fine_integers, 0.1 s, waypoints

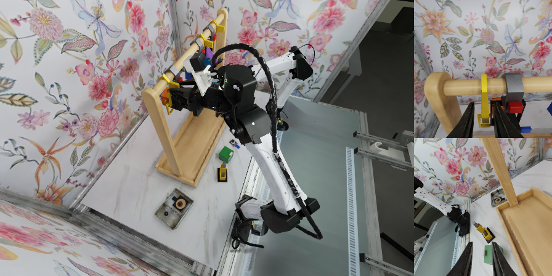R 254 -28 259, 0 96 -27, 85 -14 -51, 26. L 325 174 546, 100 -3 -2, -3 -100 -4, 28. Camera 92 508 883, 22 -52 -83, -92 -38 -1
25371,-2771,25890,-16622,-9306,-7020,2620,32463,17400,54583,-22346,745,-22009,2836

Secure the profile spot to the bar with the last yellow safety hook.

25333,-2797,25945,-16693,-9312,-7063,2624,30472,17523,55445,-22069,402,-22528,2842
